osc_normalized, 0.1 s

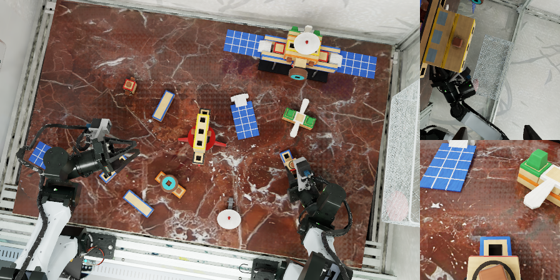R 309 -281 47, 75 43 -50, 50 -87 0, 31. L 270 159 238, 44 -89 -5, 30 10 95, 39. Camera 126 -62 1361, 17 3 -98, 15 -99 0

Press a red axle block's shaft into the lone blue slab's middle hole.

[-0.004, 0.000, -0.026, 0.011, 0.028, 0.000, 1.00, 0.000, 0.000, 0.000, 0.000, 0.000, 0.000, 0.18]
